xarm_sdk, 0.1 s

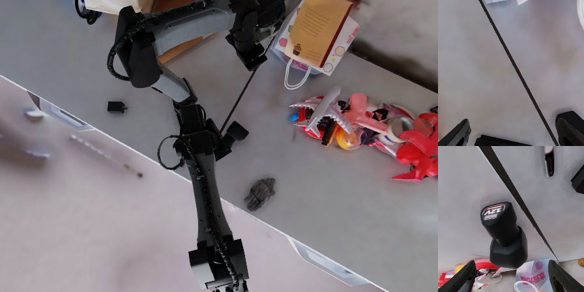R 90 143 102, 40 17 -90, -27 96 7, 79. L 244 362 170, 20 5 -98, 28 -96 1, 90. Camera 47 3 812, 5 16 -99, 96 -28 0
right.set_servo_cartesian([90.0, 143.5, 101.5, 175.8, 25.3, -166.0])
right.set_gripper_position(719)
left.set_servo_cartesian([244.4, 361.8, 170.1, 179.7, -11.8, 16.6])
left.set_gripper_position(824)

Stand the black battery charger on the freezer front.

right.set_servo_cartesian([89.0, 136.3, 90.1, 178.8, 24.1, -164.1])
right.set_gripper_position(726)
left.set_servo_cartesian([244.3, 361.9, 170.1, 179.8, -11.8, 16.6])
left.set_gripper_position(833)
